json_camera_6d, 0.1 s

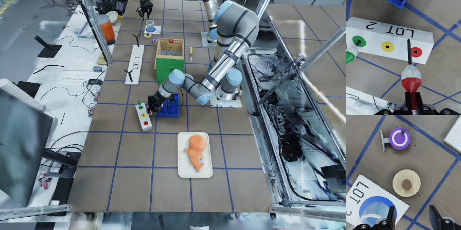R -263 -938 1452, -4 49 87, -83 47 -30, 46. L -152 -29 945, -58 56 59, 49 82 -29, 8. Camera 1014, 3 -48 -87
{"right": {"position": [-0.263, -0.938, 1.452], "rotation": [0.552, 0.739, -0.387, -0.833, 0.468, -0.295], "gripper": 0.046}, "left": {"position": [-0.152, -0.029, 0.945], "rotation": [0.647, -0.128, 0.751, 0.495, 0.821, -0.286], "gripper": 0.008}}

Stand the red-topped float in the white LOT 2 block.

{"right": {"position": [-0.263, -0.938, 1.452], "rotation": [0.552, 0.739, -0.387, -0.833, 0.468, -0.296], "gripper": 0.046}, "left": {"position": [-0.161, -0.019, 0.947], "rotation": [0.636, -0.022, 0.772, 0.445, 0.827, -0.343], "gripper": 0.000}}
